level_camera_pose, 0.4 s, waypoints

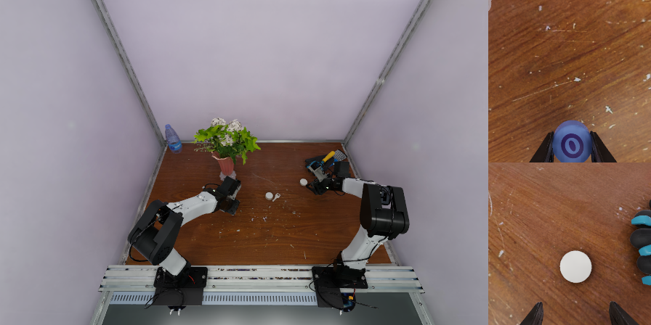R 348 838 541, -39 76 52, 81 1 58, 58. L -62 838 421, 18 91 37, 89 0 -45, 29. Camera 891, 0 78 63, 100 0 0
R587709385461576552581501558058 L485709355518591537589500455029

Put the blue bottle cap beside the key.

R587709386461576553581501558058 L518707364529589535576500435018
